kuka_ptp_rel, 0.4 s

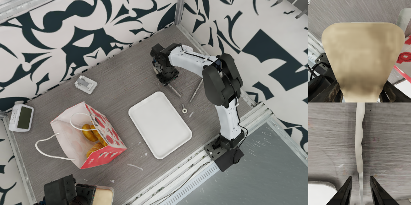R joints 6 128 98 -61 0 0, 417 -262 19, -3 -1 -100, 10 -100 0, 39. L joints -14 59 50 -78 -7 -63, 151 290 134, 8 11 -99, 76 -65 -1, 61. Camera 149 -10 747, 27 -17 -95, -55 -83 -1

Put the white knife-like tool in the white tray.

R: PTP_REL {A1 0.01, A2 -0.38, A3 -0.59, A4 0.46, A5 -0.11, A6 -0.07}
R: GRIP(1.5)
L: PTP_REL {A1 -25.14, A2 2.53, A3 1.27, A4 -2.26, A5 -1.67, A6 -20.83}
L: GRIP(55.8)
